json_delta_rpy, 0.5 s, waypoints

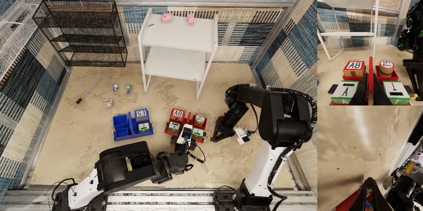R 252 -252 29, -48 43 -76, -77 22 60, 13. L 283 -115 96, 96 -29 -1, -29 -96 0, 8. Camera -2 0 744, 52 1 -86, 0 -100 -1

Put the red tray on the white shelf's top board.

{"right": {"position": {"x": 4.5, "y": 24.3, "z": -0.5}, "rotation": {"roll": 1.5, "pitch": 1.7, "yaw": -1.9}, "grip": 0.01}, "left": {"position": {"x": -3.2, "y": -1.9, "z": 1.1}, "rotation": {"roll": 0.0, "pitch": 0.0, "yaw": -0.5}, "grip": 0.00}}
